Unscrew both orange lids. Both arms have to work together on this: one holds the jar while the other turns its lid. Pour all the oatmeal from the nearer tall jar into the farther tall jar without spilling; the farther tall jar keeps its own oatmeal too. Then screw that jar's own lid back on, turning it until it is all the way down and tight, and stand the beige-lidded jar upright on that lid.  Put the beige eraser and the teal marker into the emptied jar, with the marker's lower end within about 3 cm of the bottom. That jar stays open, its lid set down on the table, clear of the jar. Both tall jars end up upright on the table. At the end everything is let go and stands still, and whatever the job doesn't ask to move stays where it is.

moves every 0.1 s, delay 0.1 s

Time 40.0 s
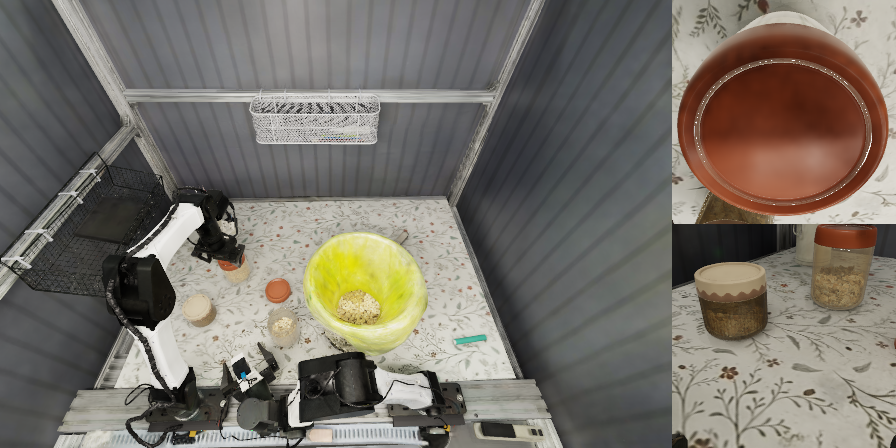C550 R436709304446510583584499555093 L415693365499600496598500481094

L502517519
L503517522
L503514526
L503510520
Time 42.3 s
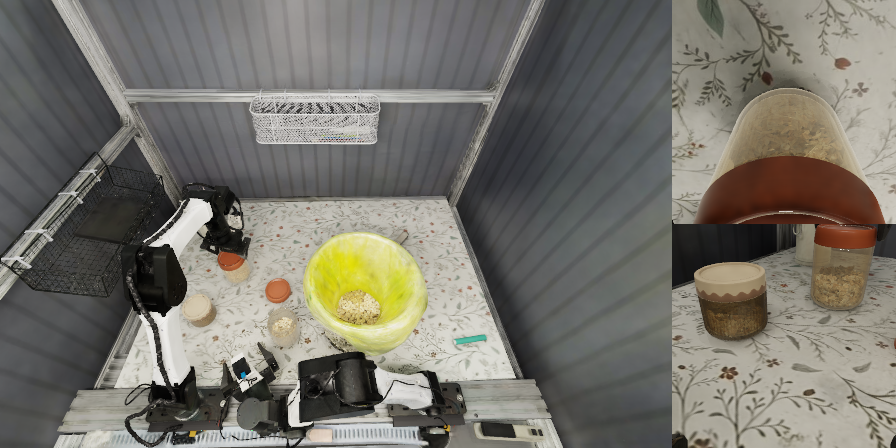C550 R436709304446510583584499555093 L416698377499600500598501481094

L500500497
L500500497
L500500497
L500500497
L500500498
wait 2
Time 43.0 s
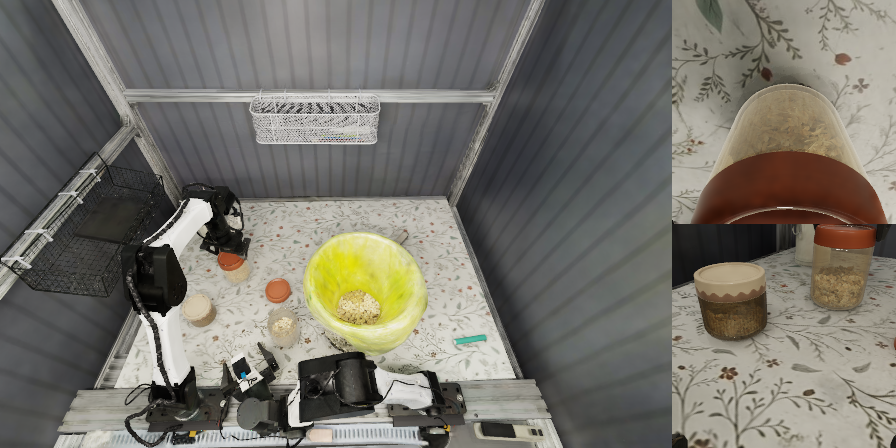C550 R436709304446510583584499555093 L416698376499600499598501481094

hold
hold
L501500500500499500477
L501500500500500500477
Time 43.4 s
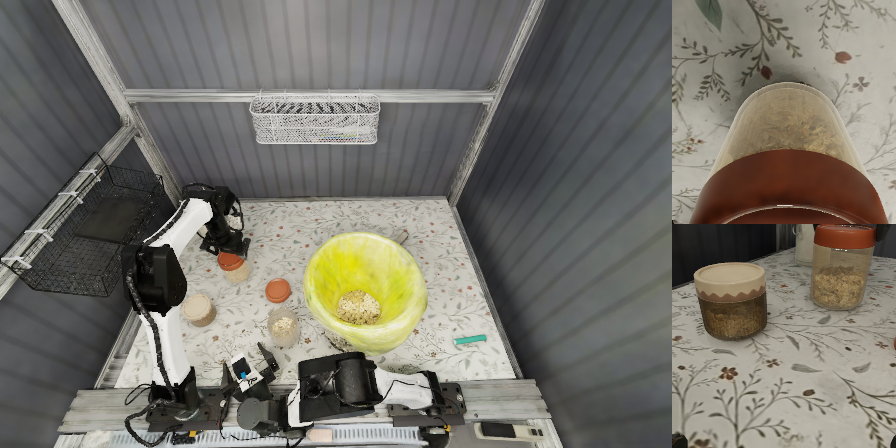C550 R436709304446510583584499555093 L416698376499600498598500481089

L500500500500500500487
L500500500500500500488
L500500500500500500488
L501491500
L501483500
L502479495501499499490
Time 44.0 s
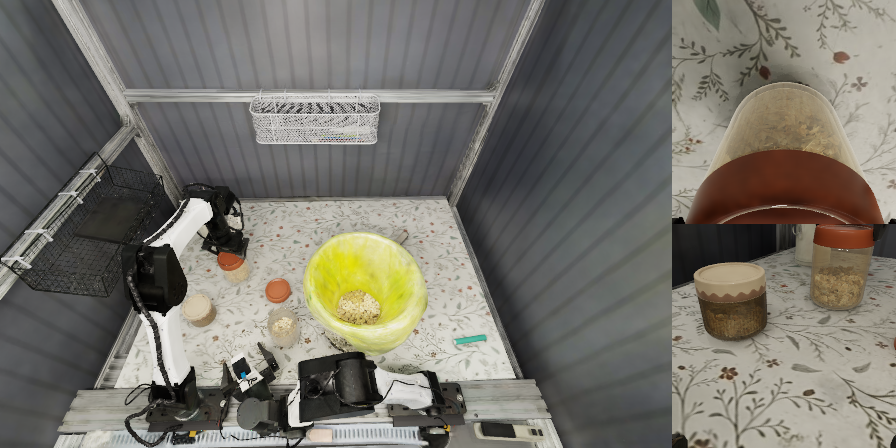C550 R436709304446510583584499555093 L416698376499600498598500481084

L504477489503499499490
L506482473503498500490
L509483460503498500490
L512481445504498500490
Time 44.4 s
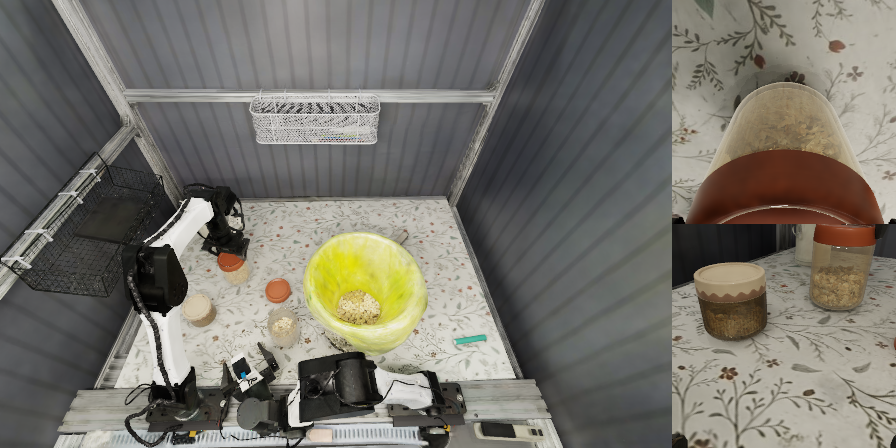C550 R436709304446510583584499555093 L417697372499600495598500482084

L513479440506498499490
L514482435506497499490
L514485433506497499490
L514490433505497499490
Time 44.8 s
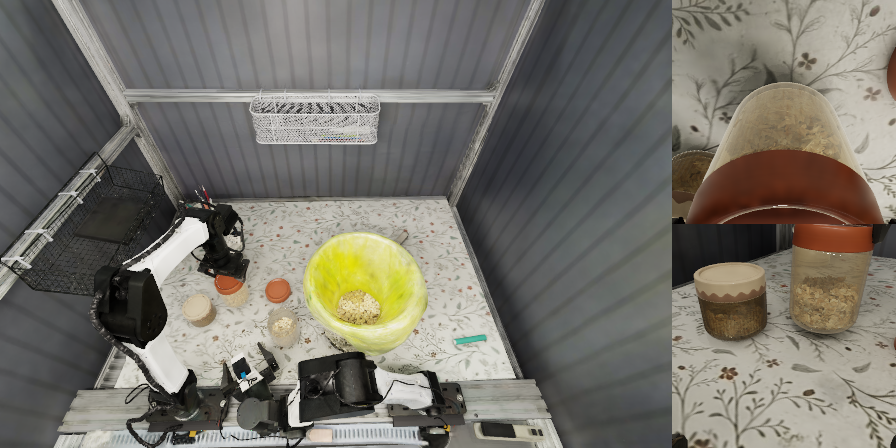C550 R436709304446510583584499555093 L422694350498600494598500481084

L514492434505497499490
L513494442505497499490
L512495449505497498490
L509498463504498498490
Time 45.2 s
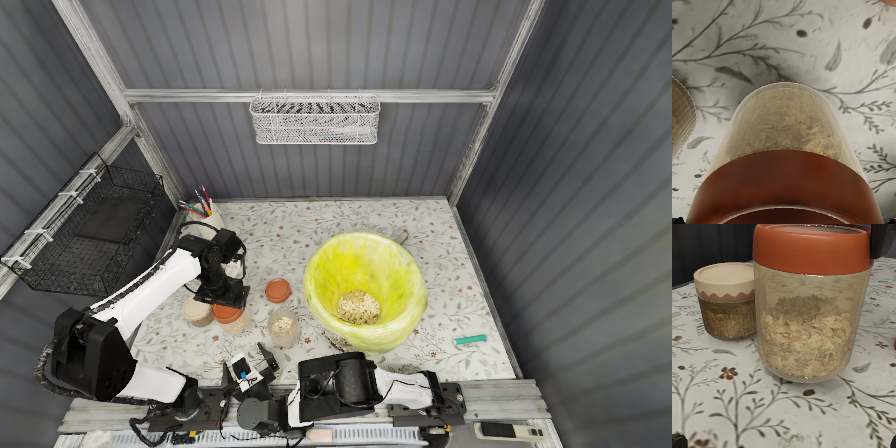C550 R436709304446510583584499554093 L427693329498600496598501480084

L506502472504498498490
L502508481502498499490
L499513487501498499490
L499510494
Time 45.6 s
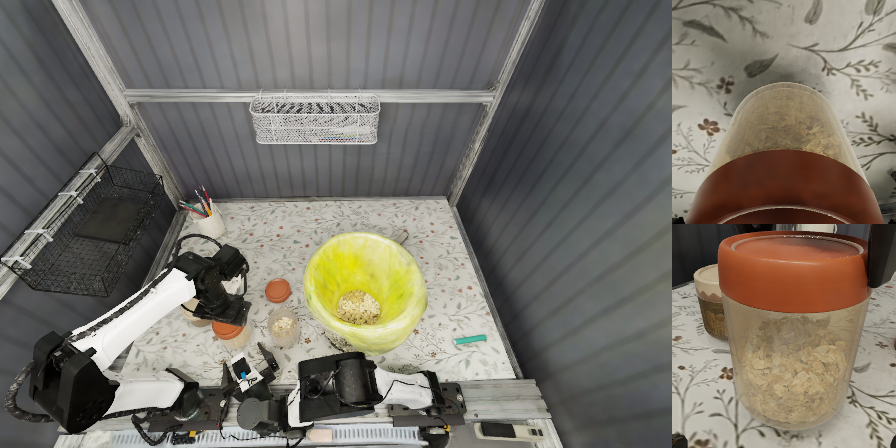C550 R436709304446510583584499554093 L429694320498600497598501479084

L500505498503498498490
L501500501503499498490
L501499501503499498490
L500499499503499498490
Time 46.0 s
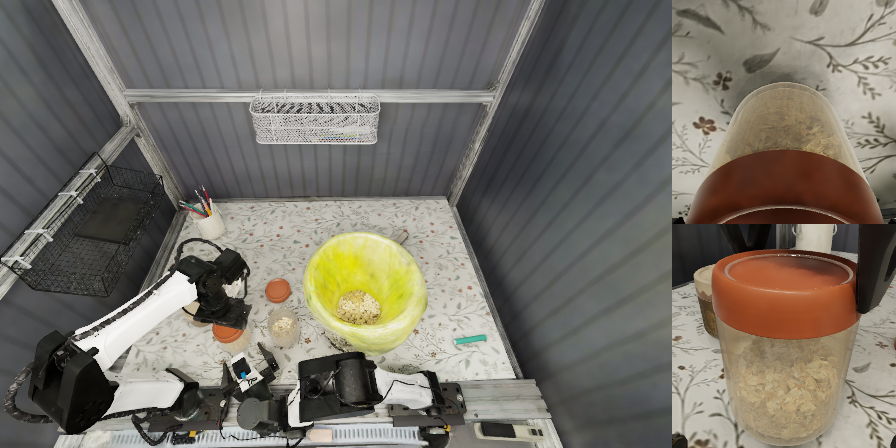C550 R436709304446510583584499554093 L429696319498600497598501481084

L500499499503499498490
hold
hold
hold
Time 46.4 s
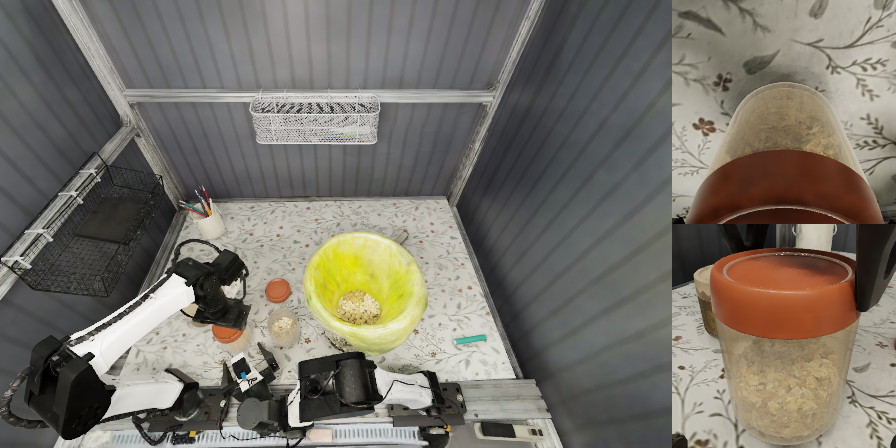C550 R436709304446510583584499554093 L428696319499600499598501481084

hold
hold
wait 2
R495501506501501501500 L500501501
R490501513502501501500 L500503501
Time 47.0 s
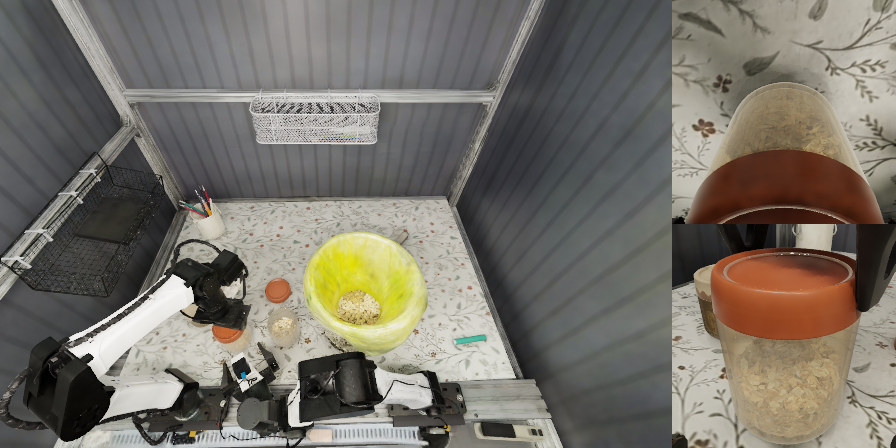C550 R436708304446510584584499554093 L428696319500600499598500481084

R486505520503502501500 L500504501
R486513523503502499500 L500505501
R485520522503502497500 L500505500
R485519520503501497500 L500506500
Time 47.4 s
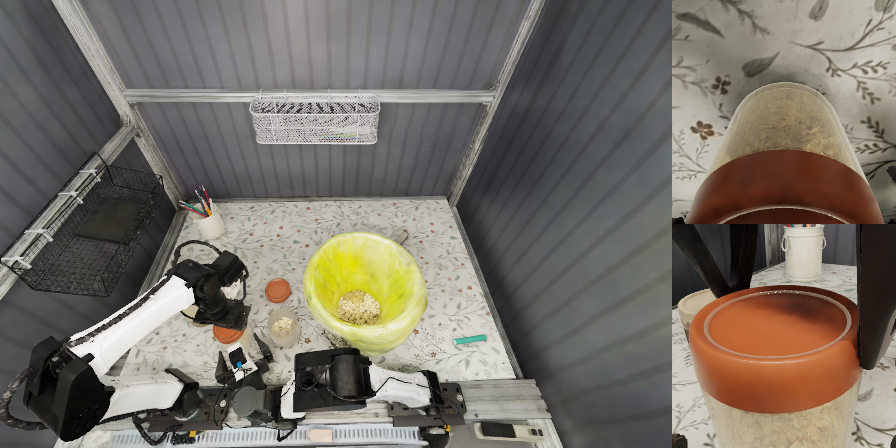C550 R432707311450506587587502550093 L428697319500600499598500481084

R486518518502500497500 L500504500
R488518516502500497500 L500503500
R492517508501498497500 L500503499
R495515503501498497500 L500503499
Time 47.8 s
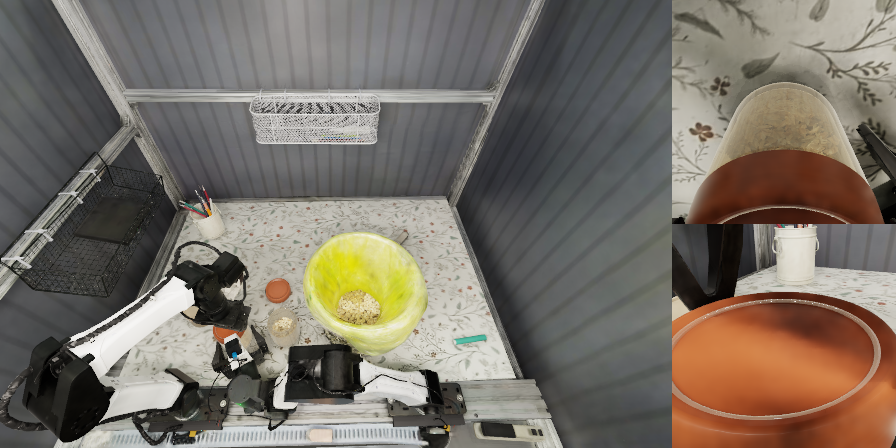C550 R428709318454504589589502546093 L428698319500600500598500481084

R498513499501497496500 L499503499
R498513497500497497500 L499503499
R498513497500497497500 L500503499
R498513498500498497500 L500503499
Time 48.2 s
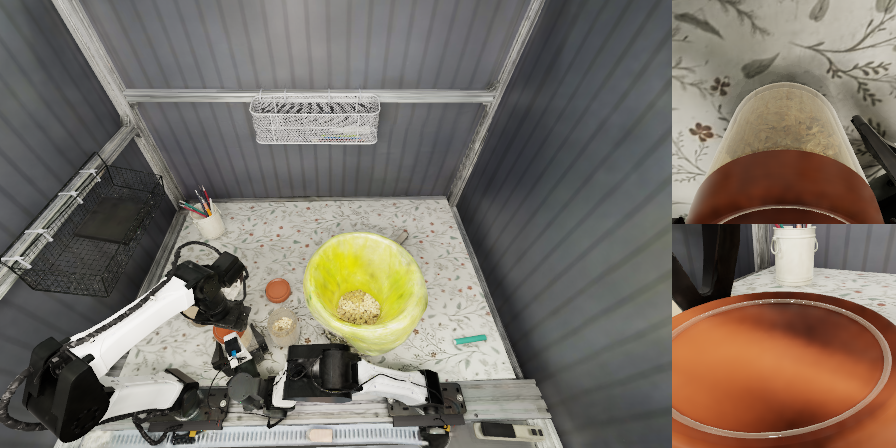C550 R428710319454504589589501546093 L428698319500600500598500481084

R499512498500498497500 L500503499
R499507498 L499503499
R499502499 L499503499
L499503499
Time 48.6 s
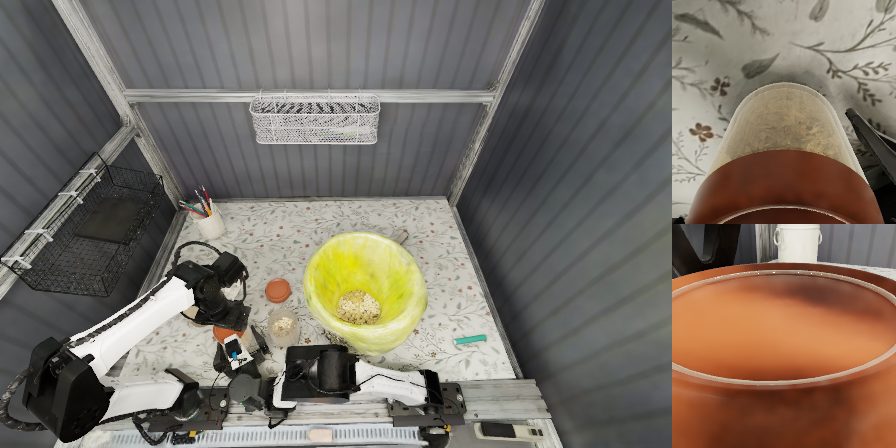C550 R427713319453505588588500547093 L428698319500600500598500481084

L500503499
L500503499
L500503499
R500500500500500499477 L499501499499498501490
